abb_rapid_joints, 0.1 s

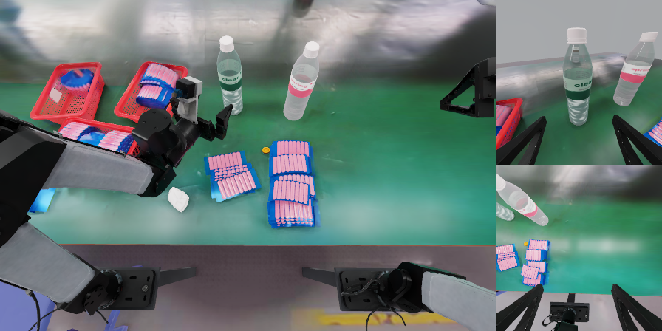R joints -12 77 97 -85 -6 -12, 273 -349 304, 44 1 -90, 3 -100 0, 95. L joints -28 109 36 68 0 0, 423 88 132, 88 -46 -10, -47 -89 0, 95. Camera 58 -6 553, 41 1 -91, 0 -100 -1
T_ROB_R: MoveAbsJ [-11.9,77.1,97.0,-84.6,-5.5,-12.4], vmax, fine, tool0;
T_ROB_R: g_MoveTo 94.6;
T_ROB_L: MoveAbsJ [-27.6,109.4,35.9,67.5,0.2,-0.3], vmax, fine, tool0;
T_ROB_L: g_MoveTo 94.6;

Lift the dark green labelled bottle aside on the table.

T_ROB_L: MoveAbsJ [-27.6,109.8,36.5,67.0,0.1,-0.4], vmax, fine, tool0;
